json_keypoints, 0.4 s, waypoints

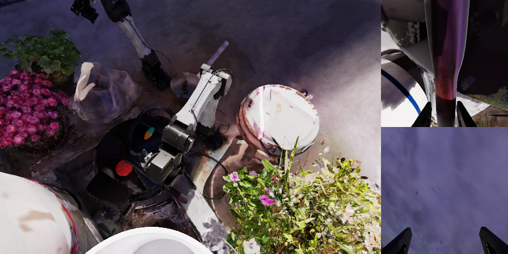R 134 -747 135, 13 -46 -88, -54 71 -45, 86. L 311 362 194, 39 19 -90, -86 -28 -43, 33. Camera 332 528 943, -28 -35 -89, -79 61 0
{"right": {"points": [118.9, -691.2, 240.3, 162.6, -784.3, 158.9, 105.5, -709.1, 111.0]}, "left": {"points": [264.3, 339.7, 301.7, 288.2, 354.9, 182.2, 333.8, 369.9, 205.0]}}

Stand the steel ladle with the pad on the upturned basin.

{"right": {"points": [118.7, -691.6, 237.8, 161.8, -783.9, 155.5, 105.2, -709.0, 108.7]}, "left": {"points": [265.1, 340.8, 298.6, 283.3, 357.6, 175.8, 343.8, 377.9, 208.6]}}
